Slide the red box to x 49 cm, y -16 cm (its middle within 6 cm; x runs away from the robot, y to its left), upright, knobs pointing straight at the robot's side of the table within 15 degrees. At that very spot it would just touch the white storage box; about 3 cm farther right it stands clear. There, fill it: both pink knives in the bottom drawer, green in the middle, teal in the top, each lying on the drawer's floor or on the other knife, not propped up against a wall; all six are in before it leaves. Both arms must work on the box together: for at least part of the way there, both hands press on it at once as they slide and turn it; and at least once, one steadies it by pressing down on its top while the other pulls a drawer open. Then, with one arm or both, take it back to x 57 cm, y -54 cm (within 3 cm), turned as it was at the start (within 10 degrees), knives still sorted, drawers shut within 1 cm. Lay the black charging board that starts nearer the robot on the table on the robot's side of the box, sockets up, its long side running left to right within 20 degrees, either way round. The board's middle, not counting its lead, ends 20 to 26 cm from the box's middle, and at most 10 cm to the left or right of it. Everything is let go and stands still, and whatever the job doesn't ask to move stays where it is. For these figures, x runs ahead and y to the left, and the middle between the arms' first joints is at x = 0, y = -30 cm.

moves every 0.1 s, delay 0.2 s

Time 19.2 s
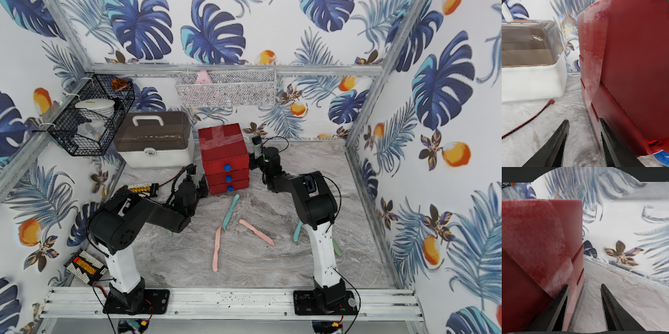C551 R495687429456523587589498545045 L447692391508523597600495493044

R478516487498511500500 L481496504502516501500
R482515488498512501500 L483497503502517501500
R487515491498510500500 L490496502502515501500
R493514494498509500500 L496498501502514501500
R498514496498509500500 L499499501501513501500
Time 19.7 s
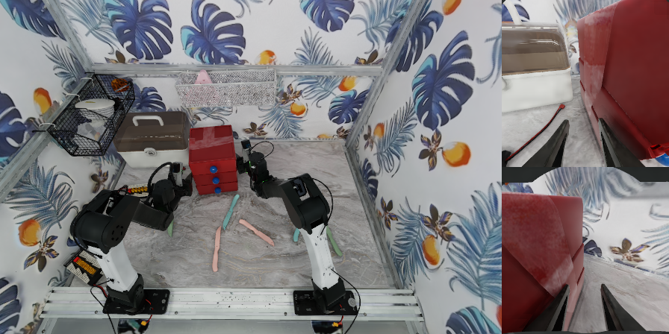C551 R486688425464524590593498537045 L434690393519522596598494482044

R501514497498508500500 L497500501501511501500
R502514497498508500500 L496500501500509501500
R502514498498507500500 L498501502500508501500
R503514498498507499500 L501501502500506501500
R505514499498506499500 L501501502500505501500
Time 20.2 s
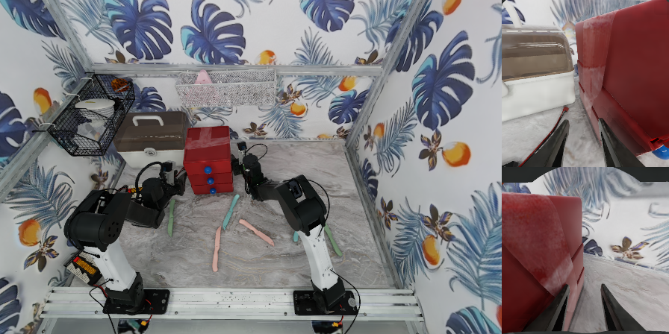C551 R484688423469524592595499532045 L429690394528520594596494472044

R508514499498505499500 L499501502500504501500
R510514499498504499500 L497501502500503501500
R511514499499504499500 L496501502
R510510501499504499500 L500502502
R510506503500505499500 L502502502
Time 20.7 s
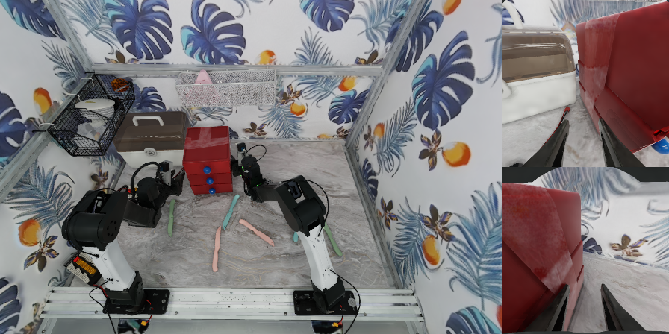C551 R484689423471524592595500530045 L427690394531520593595495470044

R510504504501505500500 L503502502
R510504504501505500500 L503502502
R510504504501505500500 L503502502
R510504504501505500500 L503502502
R510504504501505500500 L502502502
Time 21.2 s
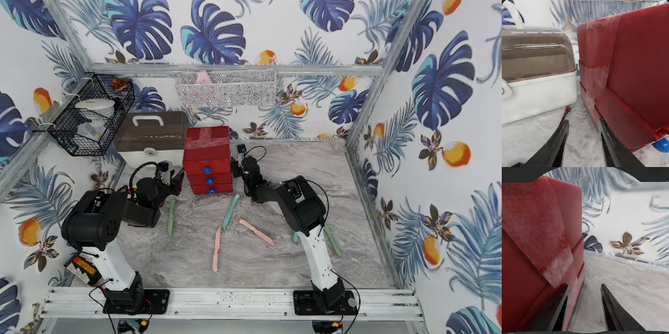C551 R484691422470526592595499531045 L426690394532520593595495469044

R510504504500505500500 L502502502
R509505503500504499500 L502502502
R508505503500504499500 L502502502
R507506503499503499500 L502502502
R507505503499503499500 L502502502
R507505503499503499500 L501502502
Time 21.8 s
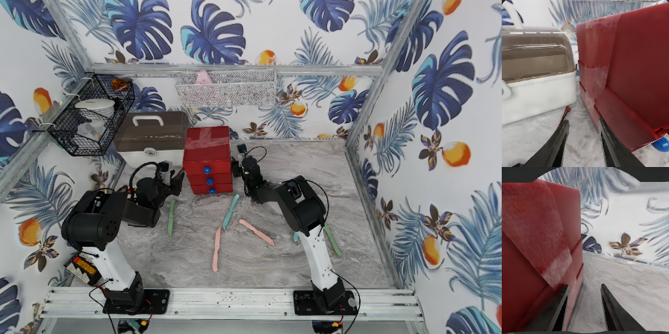C551 R484690422471525592595499530045 L426689394532520593595495468044

R507506503499503499500 L501503502
R507506503499503499500 L501504501
R507506503 L500505500
R506505503 L500505500
R507506503 L500505500
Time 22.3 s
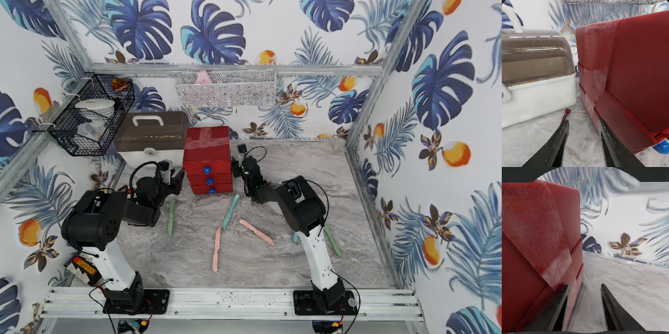C551 R484690422471524593595499530045 L427689394533519593595496468044

R506506503 L500505500
R505506502 L500505500
R505505502 L500505500
R505506502 L500505500
R505506502 L500505500
R505506502 L500504500
R505505502 L500503500
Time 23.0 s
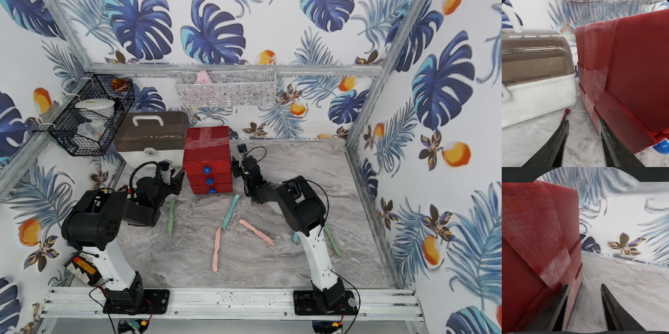C551 R485690422472524593596499529045 L427689394533519593594496468044

R505506502
R505505502
R504505502
R504505502
R504505502
R516506495 L490501491499500500496
R528506487 L481501482
R532502475496500498500 L485502469496500501500
R530485470495499498500 L496498460495501502500
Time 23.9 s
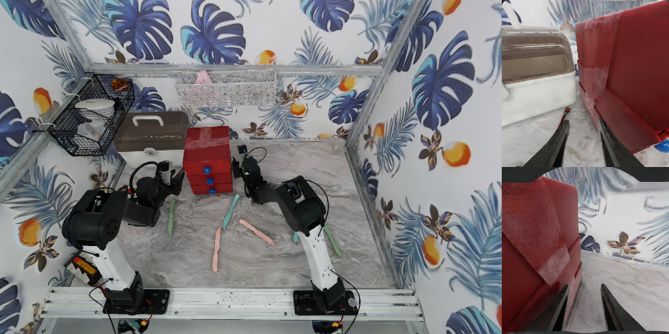C551 R486693420473526593596499529045 L425690394533521592595495468042

R520471474497497499500 L507492464496502502500
R515472470495496498500 L515494465494502503500
R514485465490495496500 L521503463490501503500
R516499460485495494500 L523509460487500504500
R517502458484495493500 L524511463486498504500
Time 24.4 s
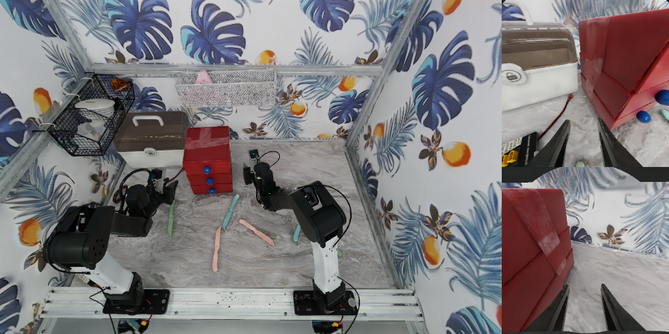C551 R498689409474533591596498528045 L424689382532527591595495468041

R518502457483495492500 L524514467485496505500
R519504455483496492500 L525517469484495505500
R519504454482496492500 L526519472483494504500
R520506453481496491500 L526517476483493504500
R520508453480495491500 L527512481485492504500
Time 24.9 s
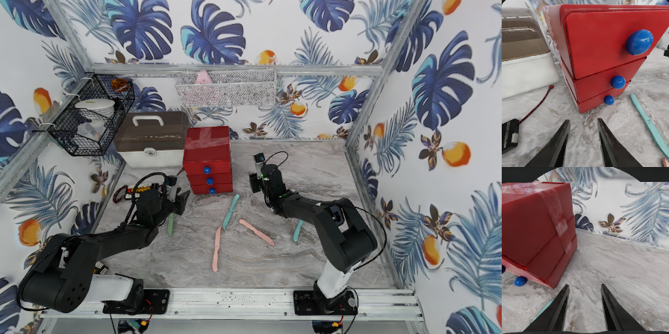C551 R503685395473546585595497532045 L437688370536538585593496463041

R521509451480495491500 L528506484487491504500
R522511449479495491500 L528504484488491504500
R523511449479495490500 L527506485487491504500
R522511452480495490500 L526509484486491505500
R520510455482495491500 L526512484486491505500
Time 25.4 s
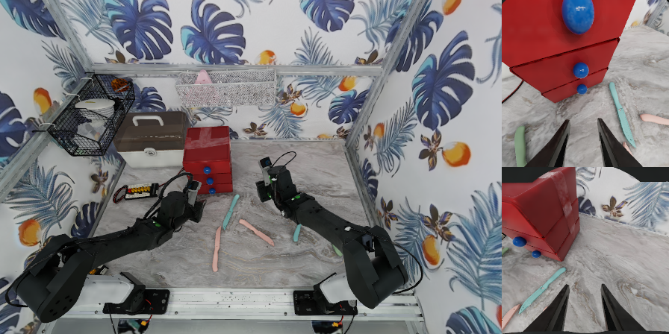C551 R510681377474562574593496537045 L456692362534555576593494463041

R517507460484496492500 L524511483487491505500
R512504470488496494500 L513509488490492505500
R508501479491497496500 L508507490492492504500
R505499487494497497500 L506505491493492504500
R503495491496497498500 L509504491494494504500
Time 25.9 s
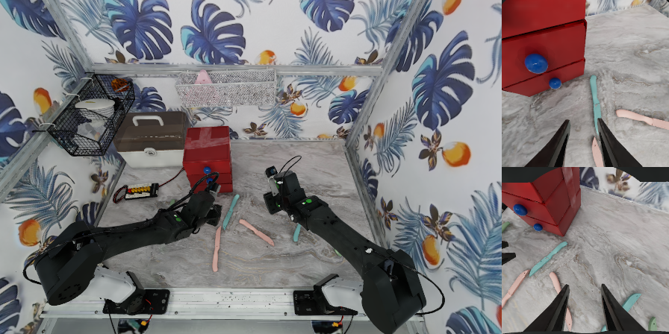C551 R517684363477576561592495540045 L470694357530568567594493466041

R502492494498498499500 L509503492495495503500
R501491495 L504503493497495503500
R501491496 L501503494497495503500
R500491497499498500500 L502501495498495503500
R501492497 L503500496498495503500
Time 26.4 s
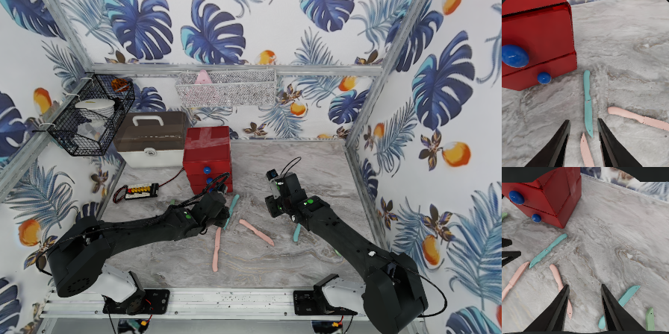C551 R518686359479579558591495541045 L475695354527573563595493468041

R500492497 L503499497499496503500
R500492497 L502500496499496503500
R500491498 L498501497499496502500
R499491498 L496500498500496502500
R499492499 L495500499501496502500
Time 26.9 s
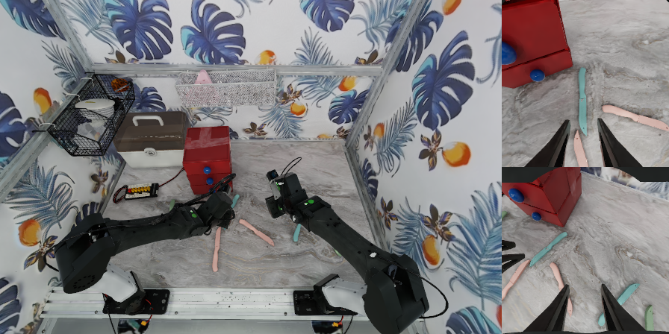C551 R519686359479580557591495541045 L478696353525575561595493469041

R499492499 L495499500501497502500
R499492499 L496498500501497502500
R499492499 L496499500501497502500
R499492499 L496499500501497502500
R499492499 L496499500501497501500
R499493500 L496498500501497501500
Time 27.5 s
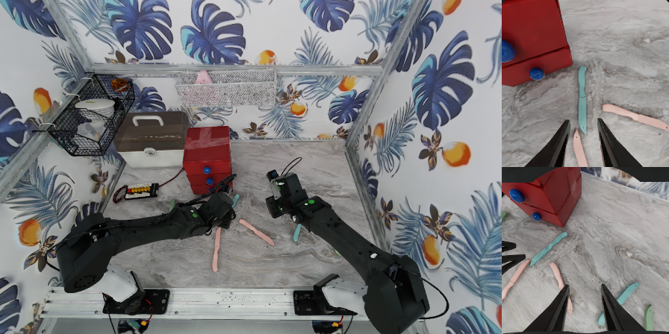C551 R519685358479580557591495541045 L478696352524576560595493470041

R500495500 L496498500502497501500
L496498500502497501500
L496498500502497501500
L496498500501497501500
L496498500502497501500
